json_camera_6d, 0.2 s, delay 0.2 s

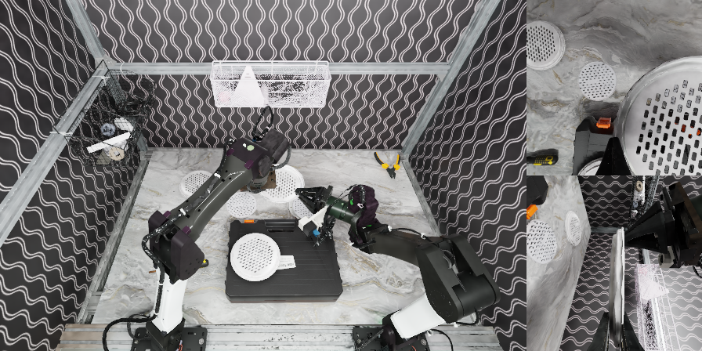R 111 54 822, -87 -34 35, -5 -65 -76, 11. L -20 26 825, -4 24 97, 100 -6 5, 2. Camera 879, 0 -64 -77
{"right": {"position": [0.111, 0.054, 0.822], "rotation": [-0.491, 0.679, -0.545, -0.052, -0.648, -0.760], "gripper": 0.011}, "left": {"position": [-0.020, 0.026, 0.825], "rotation": [-0.069, -0.969, 0.239, 0.997, -0.057, 0.055], "gripper": 0.002}}

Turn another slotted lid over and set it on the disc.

{"right": {"position": [0.111, 0.051, 0.820], "rotation": [-0.499, 0.681, -0.537, -0.044, -0.638, -0.769], "gripper": 0.000}, "left": {"position": [-0.020, 0.026, 0.826], "rotation": [-0.061, -0.967, 0.247, 0.997, -0.049, 0.055], "gripper": 0.000}}
